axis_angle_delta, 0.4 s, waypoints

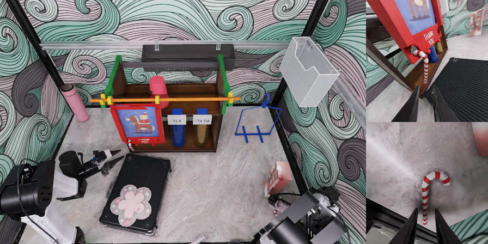R 97 -454 18, 1 -1 -100, 71 -70 2, 34. L 341 212 133, 58 -81 -11, -77 -50 -39, 26. Camera -127 -54 880, 65 0 -76, -1 -100 -1

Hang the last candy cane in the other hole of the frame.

right position: -0.1 0.3 -0.8; rotation: 0.23 0.22 -0.95 1.1; gripper: 3.3
left position: -0.2 0.2 0.2; rotation: 0.51 -0.75 -0.42 0.7
